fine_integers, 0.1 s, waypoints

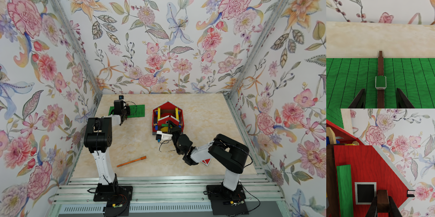R 347 -9 171, 95 31 3, -1 -9 100, 13. L 553 323 72, 83 6 -56, 7 -100 0, 38. Camera -130 47 872, 65 -2 -76, -1 -100 1
34657,-895,17110,10921,13784,15127,1273,55340,32310,7219,-27443,-975,-14593,3843

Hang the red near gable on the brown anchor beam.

34644,-785,15184,10608,14281,14380,0,55368,32322,7276,-27499,-831,-14587,3932
